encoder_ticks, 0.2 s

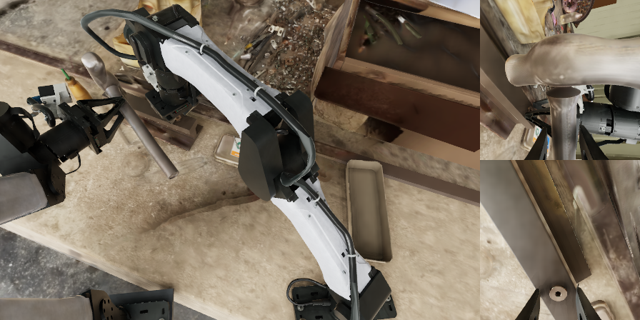R joints 37 148 149 -80 1 1, 425 102 78, 15 12 -98, 60 -80 0, 33. L joints 20 93 33 44 61 -67, 389 202 157, 74 -66 -13, -2 -21 98, 29. Camera 48 4 562, 45 -8 -89, -9 -100 4
2471,3729,3738,1136,2054,2056,33,2271,3104,2425,2549,2742,1290,29

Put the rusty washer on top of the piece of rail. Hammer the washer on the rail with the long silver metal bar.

2471,3676,3708,1152,2052,2054,34,2271,3104,2425,2549,2742,1290,0
